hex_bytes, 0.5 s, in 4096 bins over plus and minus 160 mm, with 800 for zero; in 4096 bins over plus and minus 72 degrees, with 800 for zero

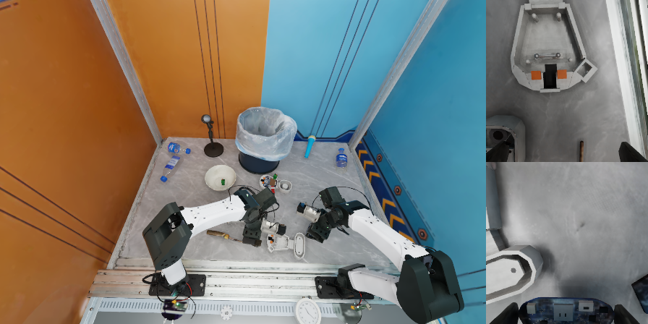R 296 811 316, -24 96 13, 56 3 83, 72. L 73 787 285, 27 96 -9, -27 -1 -96, 87. Camera 865, 1 77 64, 100 -1 0

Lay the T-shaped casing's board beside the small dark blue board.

6279AA8117D17B08944C8A3E7B58BB8027B17F50E2
